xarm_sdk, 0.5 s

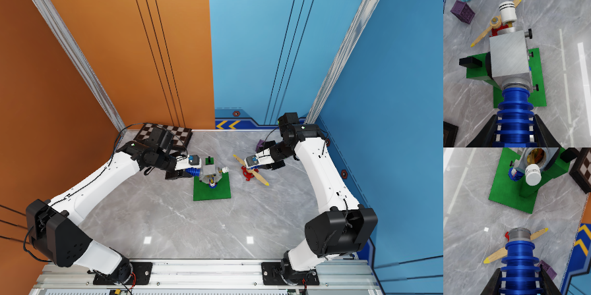R 341 -204 234, 23 48 -85, 85 32 41, 40. L 322 71 199, 18 -58 -79, -97 2 -24, 39. Camera -54 -64 796, 64 1 -77, 0 -100 -1
right.set_servo_cartesian([340.7, -204.4, 234.2, 154.0, -19.3, 119.7])
right.set_gripper_position(355)
left.set_servo_cartesian([322.1, 70.6, 198.7, -163.4, -34.2, -100.8])
left.set_gripper_position(350)

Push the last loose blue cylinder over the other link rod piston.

right.set_gripper_position(0)
left.set_servo_cartesian([318.4, 56.4, 204.0, -163.4, -32.0, -101.2])
left.set_gripper_position(0)
